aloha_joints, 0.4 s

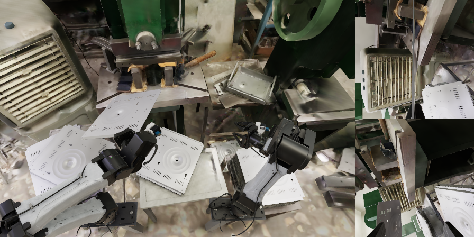R joints -35 108 33 23 -66 52, 343 -306 52, 74 60 -32, -37 -4 -93, 65. L joints -50 54 41 -36 -55 35, 254 164 222, 87 24 -43, -35 -30 -89, 2. Camera -123 0 880, 54 -3 -84, -4 -100 1
[-0.868, 0.944, 0.713, -0.628, -0.967, 0.609, 0.02, -0.618, 1.878, 0.575, 0.397, -1.155, 0.906, 0.69]

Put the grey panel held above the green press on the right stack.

[-0.797, 0.810, 0.625, -0.289, -0.732, 0.892, 0.00, -0.495, 1.861, 0.655, 0.525, -1.189, 1.103, 0.69]
